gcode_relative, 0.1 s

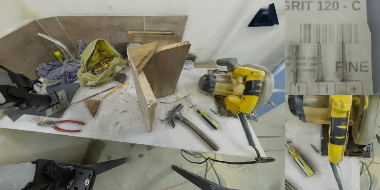R 279 -356 314, 46 1 -89, 0 -100 -1, 93. L 298 538 31, 39 30 -87, 64 -77 2, 2. Camera 112 12 457, 53 11 -84, 11 -99 -6

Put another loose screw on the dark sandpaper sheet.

T1 G91 G1 X0.0 Y0.0 Z0.0 A0.0 B0.0 C0.0 S93.2
T2 G91 G1 X0.3 Y0.1 Z0.3 A0.0 B0.0 C0.0 S0.0
